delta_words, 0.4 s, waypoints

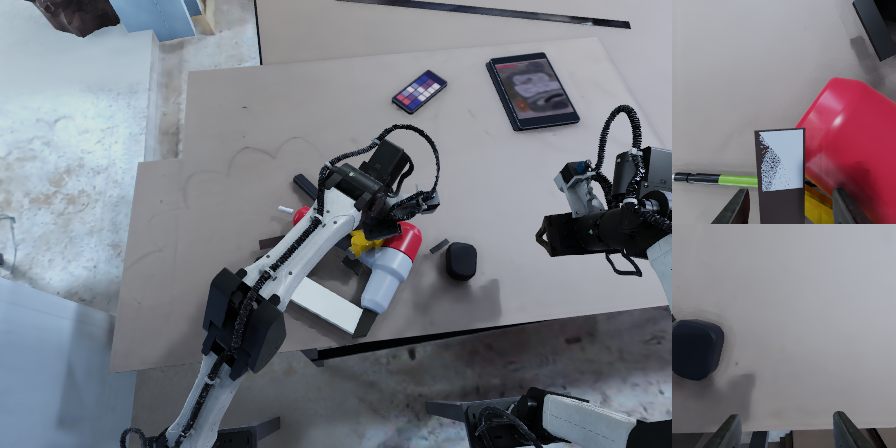R 382 614 255, -3 95 33, 100 0 10, 53. L 96 702 328, 35 92 19, 14 14 -98, 47. Camera 791, -2 91 42, 100 2 0

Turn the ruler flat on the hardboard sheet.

R right 0 close 1 L left 3 up 5 near 2 tipaway 0 open 1
